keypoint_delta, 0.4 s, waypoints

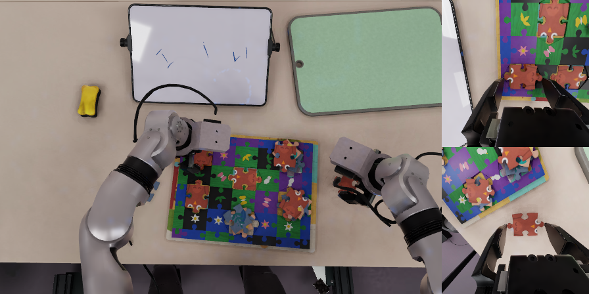R 246 813 138, -25 96 13, 51 2 86, 67. L -51 833 198, 29 96 -3, -8 -1 -100, 68. Camera 859, -1 97 24, 100 1 0

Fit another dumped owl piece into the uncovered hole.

R500500500503501505496500494 L499506500501501508500500495
